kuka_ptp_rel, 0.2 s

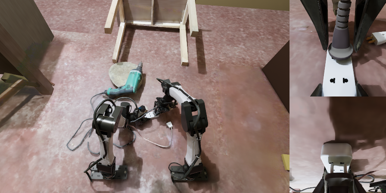R joints 14 122 92 -63 -28 87, 361 -46 57, -16 45 -88, -95 -30 2, 36. L joints -12 119 38 42 55 32, 345 9 19, 28 -89 -36, -95 -30 2, 44. Camera -103 28 943, 55 0 -84, 1 -100 1

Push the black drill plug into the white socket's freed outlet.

R: PTP_REL {A1 -0.03, A2 0.18, A3 0.02, A4 0.07, A5 -0.01, A6 -0.04}
R: GRIP(0.0)
L: GRIP(0.0)
